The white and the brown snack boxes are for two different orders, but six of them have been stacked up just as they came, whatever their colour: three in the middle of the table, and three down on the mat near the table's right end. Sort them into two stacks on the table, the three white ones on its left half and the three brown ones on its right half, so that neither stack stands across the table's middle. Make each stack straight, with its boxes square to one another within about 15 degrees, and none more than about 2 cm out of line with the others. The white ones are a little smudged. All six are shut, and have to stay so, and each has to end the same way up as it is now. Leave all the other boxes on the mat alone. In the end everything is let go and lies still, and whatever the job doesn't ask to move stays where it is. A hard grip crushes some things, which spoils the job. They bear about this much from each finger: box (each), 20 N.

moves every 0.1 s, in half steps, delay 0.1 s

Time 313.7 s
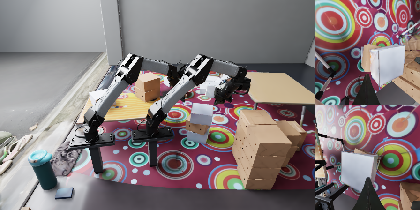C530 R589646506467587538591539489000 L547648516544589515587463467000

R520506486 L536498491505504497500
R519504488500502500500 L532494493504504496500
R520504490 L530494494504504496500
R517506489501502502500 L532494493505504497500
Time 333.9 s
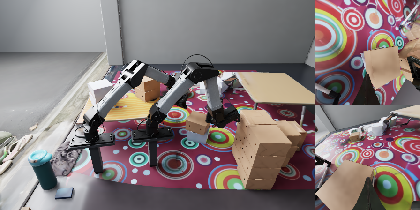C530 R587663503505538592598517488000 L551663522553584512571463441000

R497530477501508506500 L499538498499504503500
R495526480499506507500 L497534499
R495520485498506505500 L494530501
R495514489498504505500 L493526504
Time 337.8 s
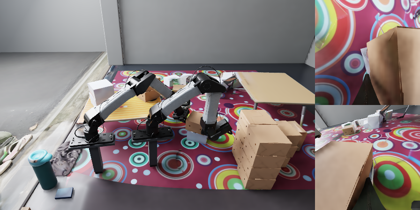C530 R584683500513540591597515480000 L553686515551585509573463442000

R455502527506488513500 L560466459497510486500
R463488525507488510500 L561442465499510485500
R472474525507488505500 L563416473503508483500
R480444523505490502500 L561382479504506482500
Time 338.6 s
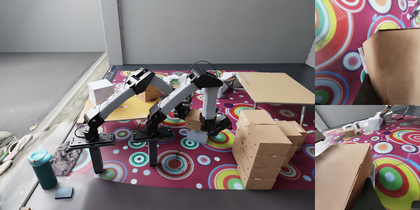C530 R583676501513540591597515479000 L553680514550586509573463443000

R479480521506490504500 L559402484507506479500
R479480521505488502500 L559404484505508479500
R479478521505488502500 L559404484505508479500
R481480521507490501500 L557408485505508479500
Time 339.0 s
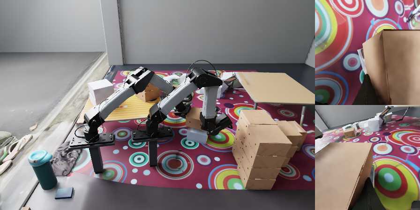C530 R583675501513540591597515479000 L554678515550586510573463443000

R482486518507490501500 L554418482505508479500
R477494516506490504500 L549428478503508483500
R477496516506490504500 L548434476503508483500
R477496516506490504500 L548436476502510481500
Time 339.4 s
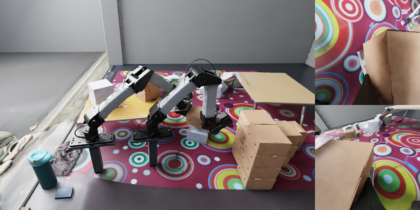C530 R584673501514540591597514479000 L555675516551585512573464443000

R477496516506490504500 L548436476500510482500
R477496516506490504500 L547436474500510482500
R460478536509478504500 L526440485497504486500
R445460555514468506500 L504446494495498489500
R442450563517464503500 L494448496493496490500
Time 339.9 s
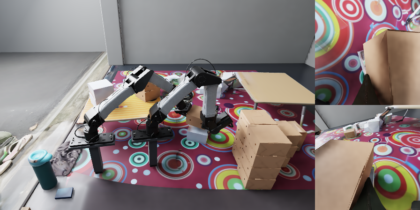C530 R583673502512540591597515481000 L554675516551585513574464443000

R436430570520460499500 L486432498492490488500
R436416570517460498500 L483418497492488488500
R439404566516460496500 L484404495494486487500
R443402564517462494500 L487396496496484487500
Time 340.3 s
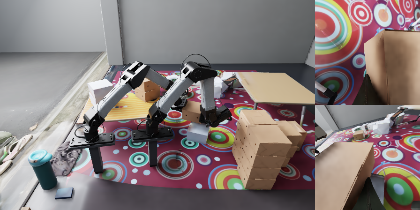C530 R577665510498539592598519494000 L547668521548586517580465451000

R445410555515464495500 L487402491496484488500
R444418548513466496500 L485410487495486489500
R445420543513468496500 L484416486495486489500
R447420542513468494500 L484418486496486488500
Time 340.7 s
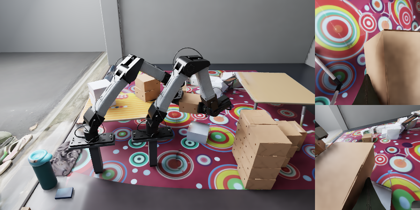C530 R571653516486538592598519507000 L540656524546586523585465461000

R448420539513470494500 L486420485496486488500
R450420538513470491500 L487420487496486488500
R451422536513472494500 L487422487496486488500
R453424535512472492500 L487424487496486488500
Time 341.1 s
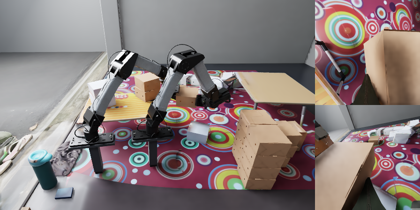C530 R566643520476538590597519518000 L534646525543586528589465470000

R452424533512472492500 L485426487496484488500
R453422532512472492500 L483426488496484488500
R451422531512472492500 L485422492498484487500
R451420531511474490500 L485416496500482487500
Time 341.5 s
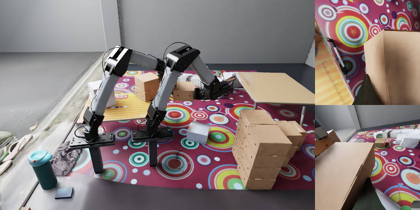C530 R560634523466538586594520528000 L528637525540586532591465479000

R447418533512472487500 L485408501504482485500
R445416534510472488500 L486398507505480484500
R440414537510470488500 L479396511505478484500
R434412538510468488500 L473396513504476485500
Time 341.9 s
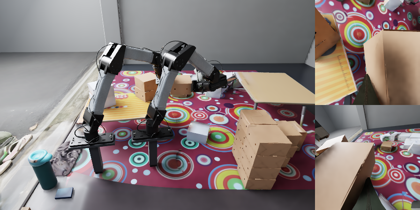C530 R553623527457537582590519539000 L521627525536586536593466489000

R420404546511466490500 L460392522506472486500
R408398553511462490500 L447388529506468486500
R407412555510464493500 L446402536508470485500
R412428553509468496500 L452418538508472485500
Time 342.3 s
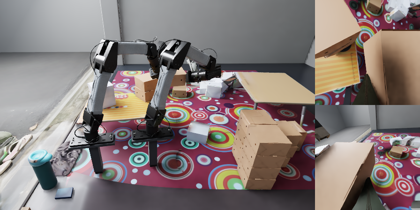C530 R542611534443537574582519554000 L511614527529586541594466504000

R417446548504474498500 L456434538507474487500
R438462533502482499500 L472448530507482487500
R436474537499482503500 L471456532508482489500
R429482542499480503500 L464464536506482490500
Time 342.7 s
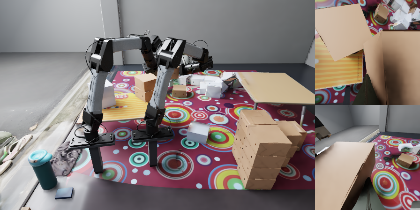C530 R531605542435536567575516564000 L501608530524586545593466516000

R418486555497474504500 L452468542506478490500
R433492545496480506500 L466470535506482490500
R434500542496480506500 L467480537506484490500
R430506544495480507500 L463488538505482493500
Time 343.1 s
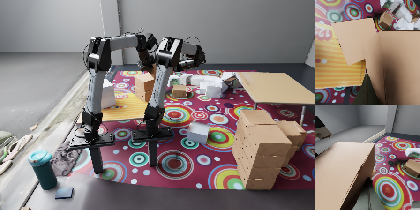C530 R521603548428536560568515572000 L493607534520586547591466525000

R417506553496476506500 L453494544505478493500
R428504543496480504500 L462496537505482493500
R428512540494478505500 L464506536505482493500
R426518544496478504500 L463512538507482492500
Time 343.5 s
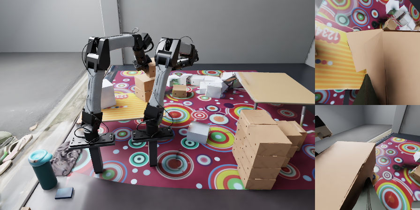C530 R512603556423535553560516578000 L485607539515586549588466533000

R420524546496476504500 L460518540505480493500
R428522538496478504500 L464514536504482496500
R444526526496482504500 L479514529506486495500
R459532516496486504500 L489518523506488495500
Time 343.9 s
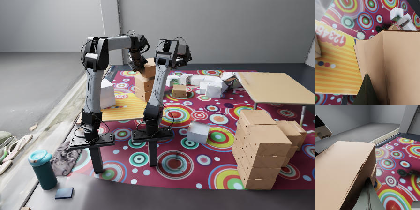C530 R503607562418535544552516584000 L478610543511586550585466541000

R464536509496488504500 L492522520506490495500
R464532509497488504500 L492516520506490495500
R465526506499488503500 L491512518506492495500
R467524505501488502500 L493506517506492495500
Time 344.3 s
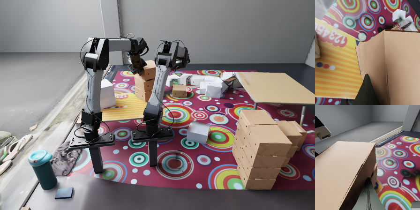C530 R502611564416535542550519584000 L476614544509586550583466544000

R467524505501488502500 L493504517507492496500
R468524507501488502500 L494504519507492496500
R468526507501488502500 L492504520507492496500
R470524506501490502500 L494502519508492494500
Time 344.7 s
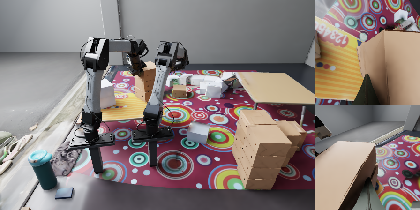C530 R500614564415535540548519585000 L475616544508586550583466545000

R471520505500490500500 L496500518506494495500
R470518504498490501500 L496496515507494496500
R471518501498492501500 L498496514507496496500
R471518501498492501500 L498496514507496496500
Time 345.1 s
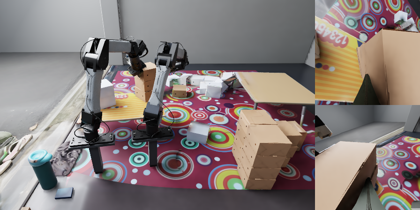C530 R500614565415535540548518586000 L475617545508586551582466546000

R473518500496492502500 L498496514507496496500
R474518497494492501500 L497494513506496495500
R474518497494492501500 L497494513504496496500
R475518499495492503500 L497494513504496496500
R500518509496494493500 L481498503504490503500
R525520519497496486500 L463504494503484510500
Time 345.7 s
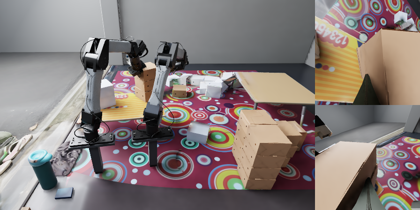C530 R500614565415535540547518586000 L475617545507586551582466546000

R538516526501498484500 L454500489503484510500
R548512530506500481500 L447496484502486513500
R548488525508500485500 L448470490504488512500
R542468521509500487500 L451450496503488510500
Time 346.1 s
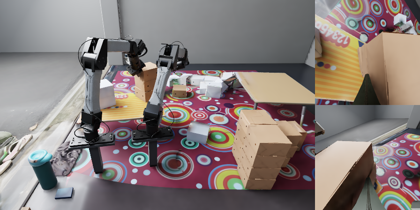C530 R501614567415538536546521586000 L473615543507585552581465547000

R541458520510502488500 L456442502503490510500
R538456517510502488500 L464432509508492507500
R541452502505508488500 L474438506507496510500
R547450490505512488500 L481444503508500512500
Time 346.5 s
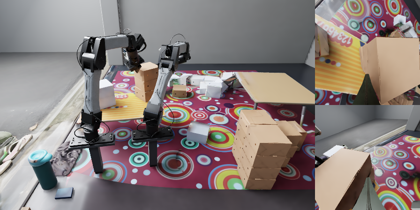C530 R503605569415539536546519587000 L472607541506586551581466548000

R564452472501520488500 L497452504509508513500
R576440460502526486500 L511464499509514518500
R575434454504526485500 L518472496509516518500
R579450452502526486500 L522492496507516519500
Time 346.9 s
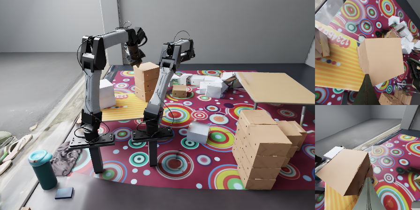C530 R511600565419540543553519582000 L475598540509583554584465541000

R583474452500526487500 L521510494506516521500
R591492450496528488500 L526518494506516521500
R571494462497522490500 L513518500505510520500
R568496462499522489500 L513532503505510520500
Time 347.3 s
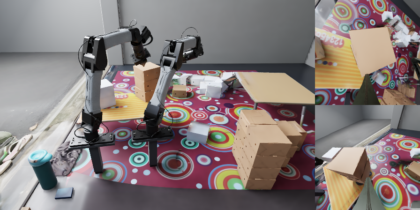C530 R522596558426543552564519575000 L484596536513582556590466529000

R572502457499522489500 L518544504505512520500
R578506450496526488500 L528556497504516521500
R570502461498522487500 L513554498500510522500
R567506460498522487500 L514562502499512521500
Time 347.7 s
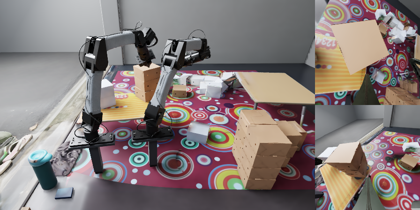C530 R532599552433544559572520567000 L492597535518579558592466518000

R571512458496522488500 L521574505501514520500
R577520453494526487500 L532590502499518521500
R567514460496522488500 L518586500495514521500
R563518460492522488500 L519588502495514521500
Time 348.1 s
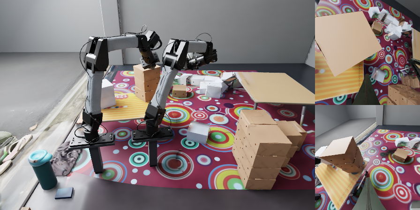C530 R541602546440546565579520558000 L499601534523577560594467507000

R567522460492524488500 L523592506496516518500
R576530455489528487500 L535600503496520520500
R564520459491524491500 L521594501492514520500
R563524460488526490500 L519598502492516520500
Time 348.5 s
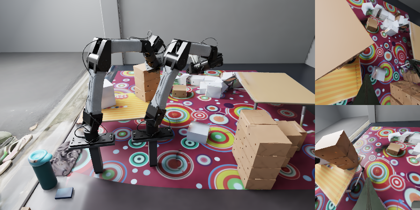C530 R550608541449550570585520548000 L507607533528576558595468497000

R565528461487526488500 L523600506495518516500
R573536454484530490500 L530610505495522516500
R561526461487526491500 L516604501492516520500
R557534462486526494500 L518600504491516518500
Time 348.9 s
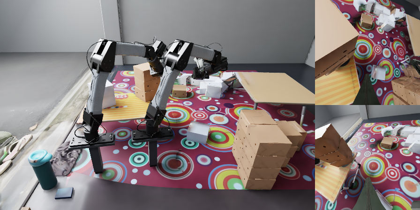C530 R559614536458554573591521537000 L514613534534576556594468486000

R560542463483526493500 L524592513494518514500
R566552458479530495500 L535594516495520512500
R555538463482526496500 L522580513495516512500
R551548463479526499500 L524572513496516509500
